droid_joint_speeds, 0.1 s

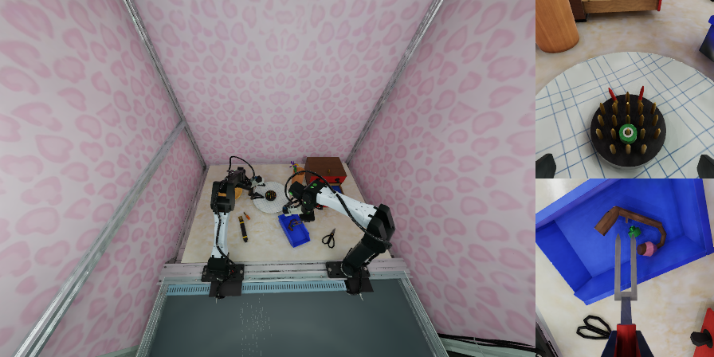R joints 44 95 81 -77 2 -41, 216 -107 142, -1 -4 -100, 100 -9 0, 12. L joints -6 140 109 -56 64 89, 450 108 64, -8 -89 -45, -100 9 0, 93. Camera -134 87 887, 64 -1 -77, -2 -100 -1

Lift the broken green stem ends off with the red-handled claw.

[0.00, 0.00, 0.00, 0.00, 0.00, 0.00, 1.00, -0.15, -0.02, -0.30, 0.81, -0.03, -0.52, 0.00]
